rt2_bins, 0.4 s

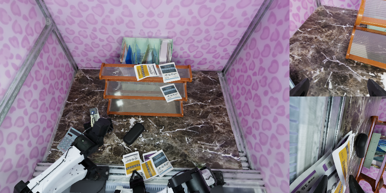R -7 58 44, 78 24 -58, 55 19 81, 34. L 247 267 151, 79 22 -58, 28 -96 1, 90. Camera -97 1 973, 52 2 -85, 4 -100 -1

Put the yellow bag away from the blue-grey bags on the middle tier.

0 128 128 128 128 128 128 170 128 128 128 128 128 128 0
